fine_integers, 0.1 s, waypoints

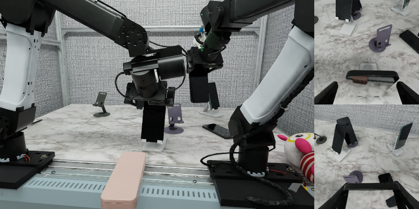R 295 -202 244, 76 23 -61, 29 -96 -1, 73. L 155 -51 141, 75 -5 -65, -9 -100 -2, 98. Camera -438 -124 276, 97 10 -22, 10 -100 0
29491,-20153,24368,-26740,-3860,-13228,7285,15481,-5112,14150,28354,-1317,12980,9759

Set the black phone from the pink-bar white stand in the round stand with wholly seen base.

29502,-20219,24342,-26753,-3983,-13234,6276,13391,-4752,16060,27988,-1089,13347,9790
